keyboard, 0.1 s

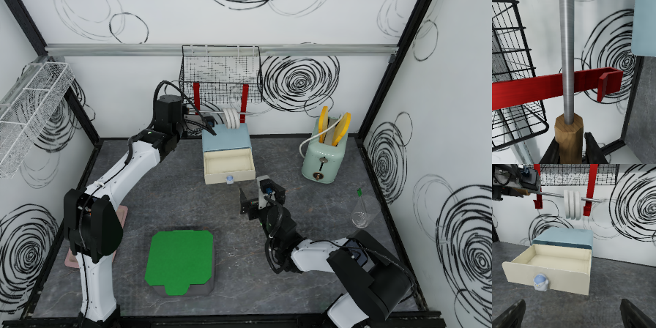R 38 712 493, -31 4 95, 95 0 31, 89. L -206 607 717, -4 35 94, -7 93 -35, 22. Camera 895, 1 77 63, 100 -1 0

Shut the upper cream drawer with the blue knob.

L> x22
